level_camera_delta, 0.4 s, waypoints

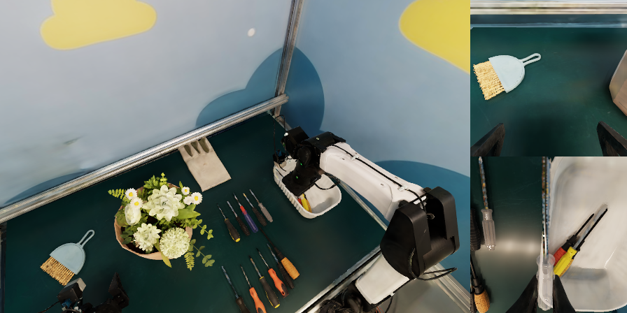R 207 653 330, 3 100 6, 81 -6 58, 16. L -366 688 51, -40 43 81, 89 -3 45, 92. Camera 762, 1 82 58, 100 -1 0

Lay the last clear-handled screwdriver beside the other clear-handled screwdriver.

R477485493505508510494 L500500500
